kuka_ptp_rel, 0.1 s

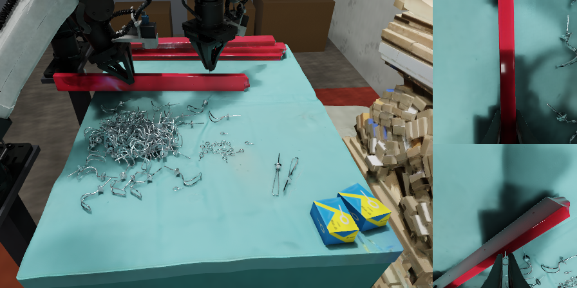R joints 38 138 126 -78 0 -5, 366 61 63, 0 1 -100, 69 -72 0, 7. L joints -54 74 33 -32 -19 -47, 184 71 34, 42 -3 -91, -7 -100 0, 15. Camera 331 -604 391, 6 76 -64, 100 -7 0

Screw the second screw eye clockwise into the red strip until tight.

R: PTP_REL {A1 0.02, A2 0.03, A3 -0.24, A4 0.24, A5 0.01, A6 -10.98}
R: GRIP(0.0)
L: GRIP(0.0)
